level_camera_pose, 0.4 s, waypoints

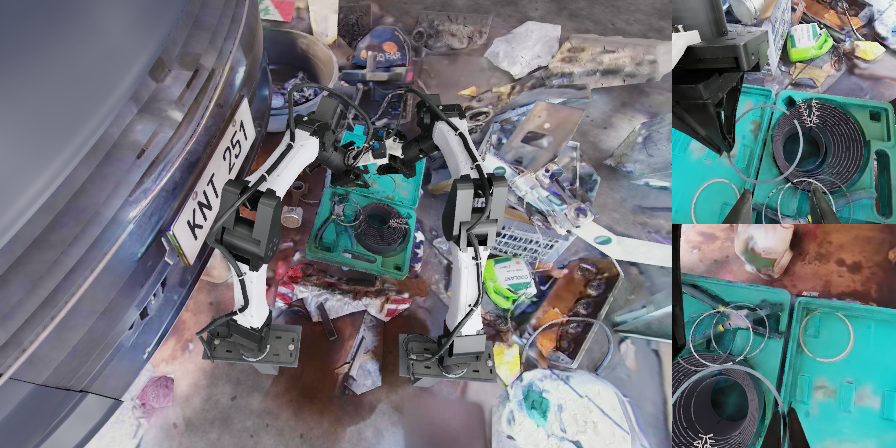R 129 819 623, -64 76 3, 7 2 100, 3. L 80 773 564, 68 73 3, -4 8 -100, 34. Camera 1276, 1 87 49, 100 -1 0
R532705406436576503507502600003 L520693391568573503496508400034

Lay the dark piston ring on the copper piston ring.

R532705405436577503508503600000 L521698389569572494493499400034
